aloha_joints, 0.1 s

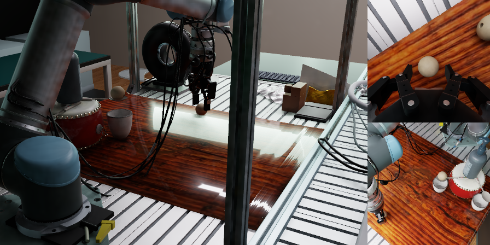R joints -7 -58 72 -105 -90 25, 709 29 32, 0 0 -100, -50 -87 0, 65. Camera -516 -587 507, 81 45 -37, 49 -87 0
[-0.116, -1.016, 1.256, -1.824, -1.570, 0.428, 0.73]

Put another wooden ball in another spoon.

[-0.118, -1.010, 1.265, -1.835, -1.571, 0.426, 0.72]
